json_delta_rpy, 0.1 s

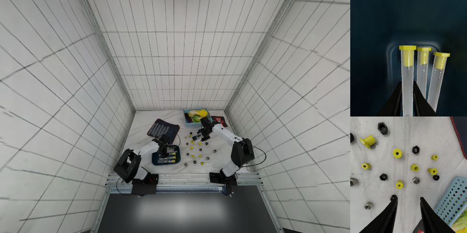R 305 -158 105, 9 21 -97, 89 42 17, 44. L 186 137 33, 1 -29 -96, -100 -10 2, 18. Camera -126 69 923, 64 0 -76, -1 -100 0

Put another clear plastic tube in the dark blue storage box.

{"right": {"position": {"x": -0.3, "y": -1.5, "z": -3.1}, "rotation": {"roll": -0.1, "pitch": 0.9, "yaw": -0.1}, "grip": 0.47}, "left": {"position": {"x": 0.0, "y": -0.1, "z": -0.7}, "grip": 0.05}}
